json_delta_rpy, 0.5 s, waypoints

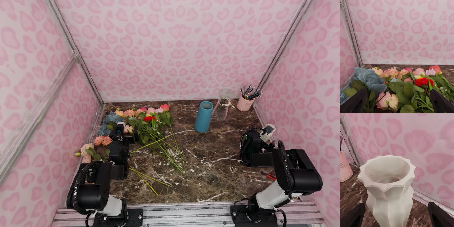R 342 -452 120, 54 -81 -21, -83 -56 0, 91. L 391 300 176, 100 1 -1, 1 -100 -2, 92. Camera -96 71 876, 63 -1 -77, -3 -100 -1

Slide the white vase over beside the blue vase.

{"right": {"position": {"x": 20.8, "y": -15.3, "z": -3.7}, "rotation": {"roll": 0.0, "pitch": 0.8, "yaw": 2.5}}}
